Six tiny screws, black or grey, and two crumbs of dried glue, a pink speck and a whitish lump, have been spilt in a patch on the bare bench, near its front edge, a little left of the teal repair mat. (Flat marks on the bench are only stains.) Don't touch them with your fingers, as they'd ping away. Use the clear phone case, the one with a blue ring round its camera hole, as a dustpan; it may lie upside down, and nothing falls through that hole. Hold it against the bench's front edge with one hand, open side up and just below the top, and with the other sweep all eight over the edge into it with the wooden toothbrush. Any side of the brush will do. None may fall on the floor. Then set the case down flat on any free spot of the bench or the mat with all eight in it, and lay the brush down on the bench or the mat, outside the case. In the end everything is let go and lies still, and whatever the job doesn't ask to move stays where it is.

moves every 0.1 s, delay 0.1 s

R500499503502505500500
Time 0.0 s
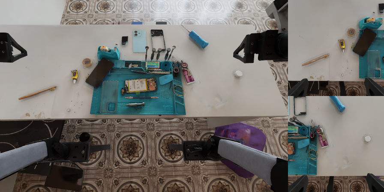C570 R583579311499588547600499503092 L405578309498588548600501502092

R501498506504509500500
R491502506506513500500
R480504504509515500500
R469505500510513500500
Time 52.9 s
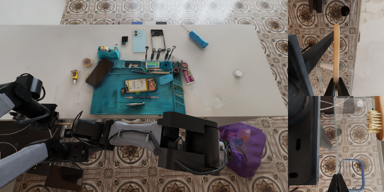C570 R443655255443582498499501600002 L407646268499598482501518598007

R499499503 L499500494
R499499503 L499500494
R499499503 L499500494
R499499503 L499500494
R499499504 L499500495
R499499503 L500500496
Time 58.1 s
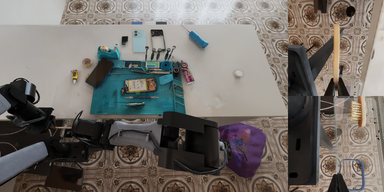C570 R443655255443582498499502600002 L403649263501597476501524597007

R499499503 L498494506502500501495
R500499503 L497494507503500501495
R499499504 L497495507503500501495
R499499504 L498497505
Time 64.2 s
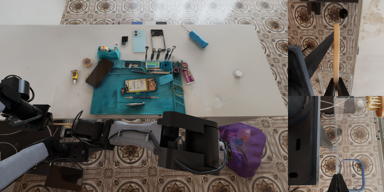C570 R443655255443582498499502600002 L402645267499599484500516599007

R500499503
R500499504
R500499503
R499499503
R499499503
R499499503
R500499503
R499499503
R499499502 L497499502500503500495
R499499501502500500499 L494498504500505500495
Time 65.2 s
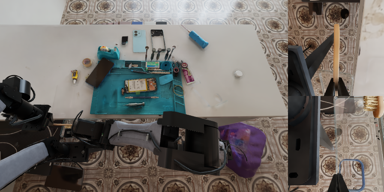C570 R443655255443582498499502600002 L402646266499599483501517599007

R499499498502499500499 L483495511500506500495
R499499495 L473491517501505500495
R499499494502498500499 L465490523502503500495
R499499492502497500499 L463491526504503500495
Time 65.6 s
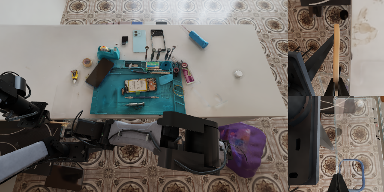C570 R443655255443582498499502600002 L397644270499598482505518598007

R499499490502496500499 L465493526505502500495
R499499489502496500499 L464495528507502501495
R499499488502496500499 L462497531509501501495
R500499487502496500499 L461499534511501502495
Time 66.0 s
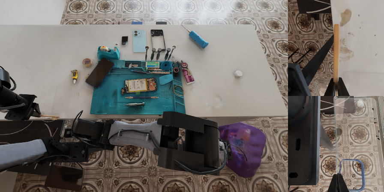C570 R443655255443582498499502600002 L386642277500599484505516598007

R500499487502496500499 L459500535512500501495
R499499487502496500499 L458502535513500500495
R500499487502496500499 L464502532513499500495
R500499487502496500499 L465503530512499500495
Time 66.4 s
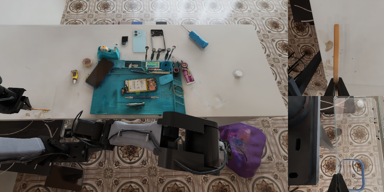C570 R443655255443582498499502600002 L374642284499599489504511599007

R500499487501496500499 L465502529512498500495
R503499487499495499499 L467502526511497500495
R507499487498495497499 L472502521509497500495
R507491488497496497499 L483501516508498500495
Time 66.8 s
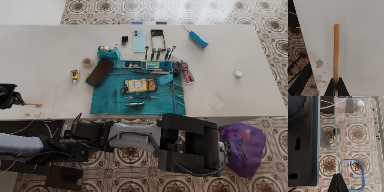C570 R443655255444583501499498600002 L365642289499600493502507600007

R507484488497496497499 L490501513507499500495
R506478487497496497499 L494500511507499500495
R506474487496496498499 L494500511507499500495
R506472488496496499499 L494501510506499500495
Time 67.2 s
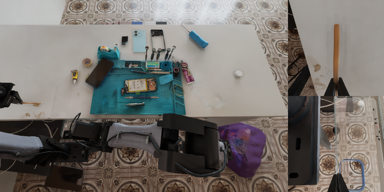C570 R443654255445584501499498600002 L363642290499600494501506600007

R505473487496496500499 L494500510506499500495
R503472487496496501499 L494500509506500500495
R501470488497496503499 L495500507504500501495
R499468488497496504499 L498501505
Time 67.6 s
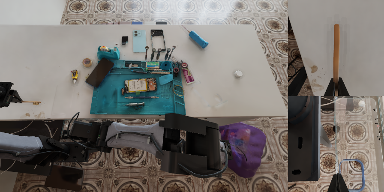C570 R444653255447585501499498600002 L362642292499600498501502600006

R497467488497496505499 L499501503
R496465488497496505499
R495465488497496506499
R495466488497496506499
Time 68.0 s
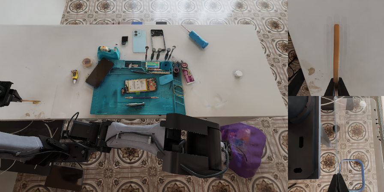C570 R444652255448585501499498600002 L361643293498600500501500600006

R495467488497496506499
R495467488497496506499
R495467488497496506499
R495467488497496506499
R494470489497496506499
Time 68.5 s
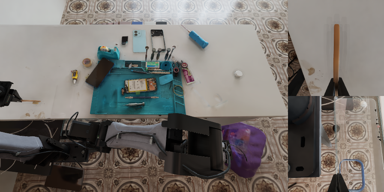C570 R444650255448585502499497600002 L361643293498600500501500600006

R495479490497496505499
R501496489496496501499
R505512490496497497499
R506517491496497496499
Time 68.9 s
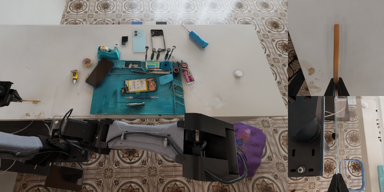C570 R441640256440580503499496600002 L361643293498600500501500600006

R506517492496497496499
R506517493497498496499
R506516495497499496499
R506516496498499496499
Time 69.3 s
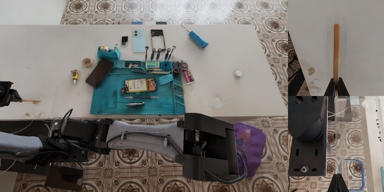C570 R441640254440580500497498600002 L361643293498600500501500600007

R506515498499499496499
R505513499500500496499
R503509500
R502504500
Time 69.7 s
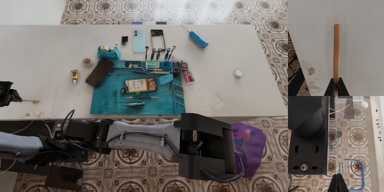C570 R442642253442582498497500600002 L361643293498600500501500600007

hold
hold
hold
hold
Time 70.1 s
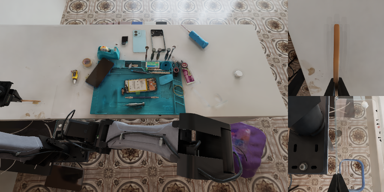C570 R443644253443582498497500600002 L361643293498600500501500600007

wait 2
R499498501
R499498501
R500500501500498499499 L499501501501500500495
R502502502499496497499 L497502503502500501495
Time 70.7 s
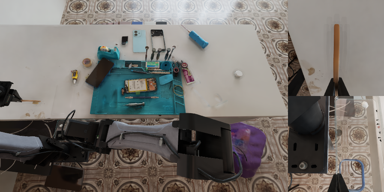C570 R443644253444583498497500600002 L361643293498600500501500600007

R496500514499496497499 L497505503
R489497527499496498499 L497509503
R480492538499497500499 L498513503
R478490545 L499516501
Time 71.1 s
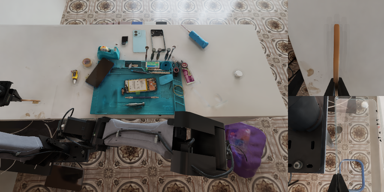C570 R442646256448585497494500600002 L360643294497600501501499600007

R483491535499498502499 L501515500
R484495531498497501499 L503515498
R484498531498496501499 L503515498
R483497526498496501500 L503514497
